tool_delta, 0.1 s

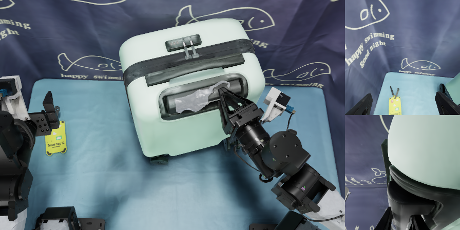R 109 665 333, -51 -1 86, -1 100 1, 28. L -321 695 342, -12 37 92, 99 3 12, 84. Camera 1061, 0 92 40, 100 0 0

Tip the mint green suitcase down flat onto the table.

R493507503497465499472 L525509476499508497495
